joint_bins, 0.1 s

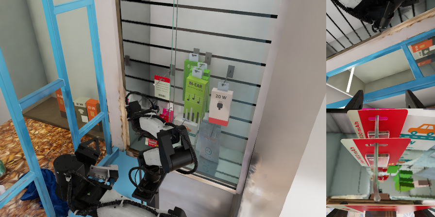R joints -39 37 24 -44 35 42, 76 -354 114, -2 -72 -70, -100 2 0, 79. L joints 1 17 20 3 77 110, 122 9 299, 24 -97 3, 43 8 -90, 53. Camera -343 515 847, 33 -78 -53, -92 -39 0

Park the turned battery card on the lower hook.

128 128 128 128 128 129 185 128 128 128 128 128 128 146
